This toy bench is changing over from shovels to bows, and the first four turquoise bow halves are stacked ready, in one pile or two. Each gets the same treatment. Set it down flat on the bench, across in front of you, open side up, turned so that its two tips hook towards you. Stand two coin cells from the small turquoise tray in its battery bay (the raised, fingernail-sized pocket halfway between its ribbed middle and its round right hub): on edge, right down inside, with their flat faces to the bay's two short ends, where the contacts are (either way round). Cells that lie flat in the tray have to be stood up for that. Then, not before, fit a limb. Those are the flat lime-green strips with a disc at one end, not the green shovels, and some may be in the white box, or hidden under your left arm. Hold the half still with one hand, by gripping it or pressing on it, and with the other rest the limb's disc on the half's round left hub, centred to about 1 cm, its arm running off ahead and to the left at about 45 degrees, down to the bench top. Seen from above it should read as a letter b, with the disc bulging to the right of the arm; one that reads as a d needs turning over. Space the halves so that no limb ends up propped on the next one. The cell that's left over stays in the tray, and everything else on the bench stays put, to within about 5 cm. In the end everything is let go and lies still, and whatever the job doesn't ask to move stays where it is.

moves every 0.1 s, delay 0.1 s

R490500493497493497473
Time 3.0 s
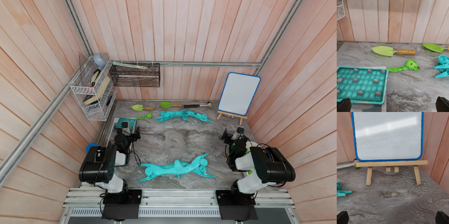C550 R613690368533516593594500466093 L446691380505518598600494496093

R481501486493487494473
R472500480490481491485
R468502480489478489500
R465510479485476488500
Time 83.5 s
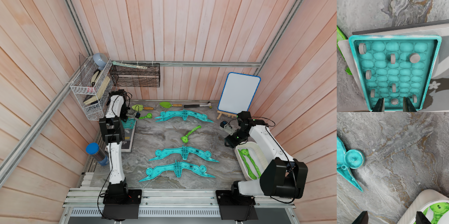C550 R597688345490598515583500556050 L428705400494600502488501401020

hold
hold
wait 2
L499503501
L498507501
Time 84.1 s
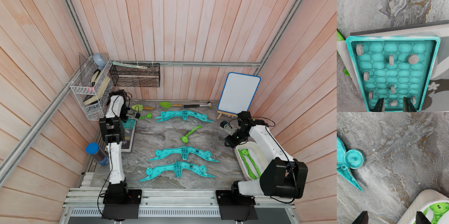C550 R597688345490598515583500556050 L428706399494600501488500401020

L498509502
L498505504
L498503506
L499502505
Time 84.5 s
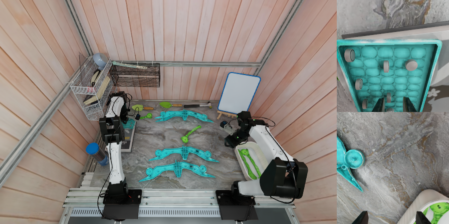C550 R597688345490598515583500556050 L428709398494600500488499401020

L499503504
L499503504
L499500505503501501500
L499500506503501501500
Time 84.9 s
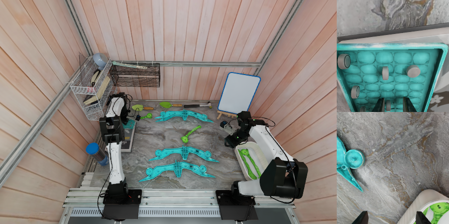C550 R597688345490598515583500556050 L428711398494600499488499401020

L499498505
L499498505
L499498505
L499498505
L499498505
L499498505
L499498505
L499498504
L499498503
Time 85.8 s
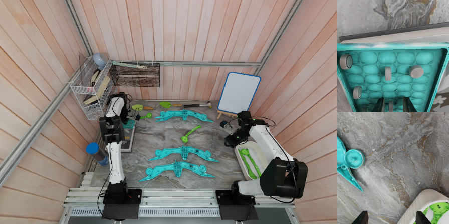C550 R597688345490598515583500556050 L427712399494600501487500401020

L499498501
L499498501
L499498501
L499498501
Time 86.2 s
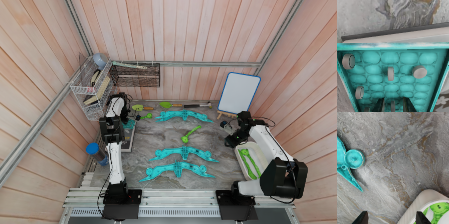C550 R597688345490598515583500556050 L427712400494600502487501401020

L500498499
L500498498
L500498497
L500498497
